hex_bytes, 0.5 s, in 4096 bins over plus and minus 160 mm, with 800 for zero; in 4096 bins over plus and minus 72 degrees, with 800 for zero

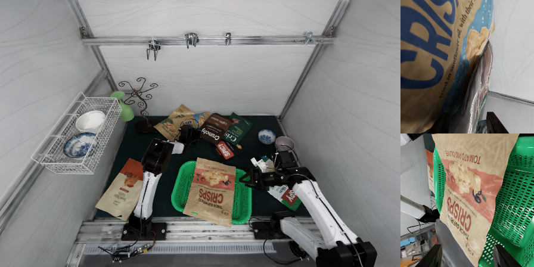R 202 701 297, -78 61 13, 61 79 -2, 52. L 0 835 704, 52 39 76, 23 -92 31, 37. Camera 885, 0 77 64, 100 0 0

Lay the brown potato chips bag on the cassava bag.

80080080080080080065E7E08FA7B67C28098FDCBE
